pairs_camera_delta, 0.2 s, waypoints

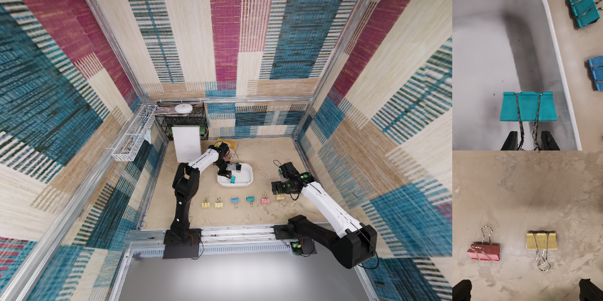R 321 229 794, 2 42 91, 100 -4 0, 87. L 24 168 901, 44 70 56, -23 70 -68, 19. Camera 901, -2 -63 -78

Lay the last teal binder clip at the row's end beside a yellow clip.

R: position x=+0 y=+0 z=+0 grip=+1 | L: position x=-55 y=-16 z=-59 rotation rx=+0.7 ry=-14.5 rz=-19.5 grip=-12
